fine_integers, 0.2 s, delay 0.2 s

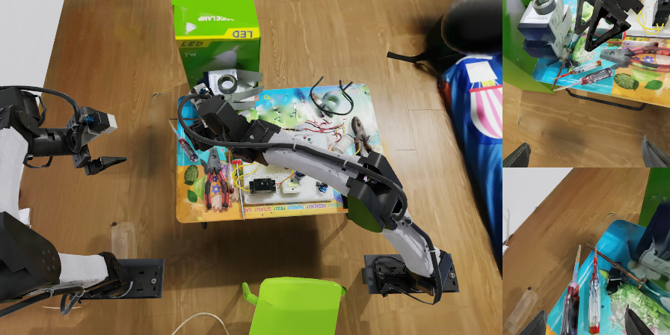R 376 175 102, 49 59 -64, 59 -76 -25, 62. L 306 352 174, 32 -68 -66, -94 -30 -14, 91. Camera -10 52 854, 34 -2 -94, -2 -100 1
37609,17531,10221,-23808,-6616,-9592,6184,30601,35173,17436,20262,-15769,10329,9093

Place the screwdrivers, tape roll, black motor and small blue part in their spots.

34708,13248,15302,-23540,-6495,-9808,8882,30607,35158,17436,20267,-15768,10330,9180
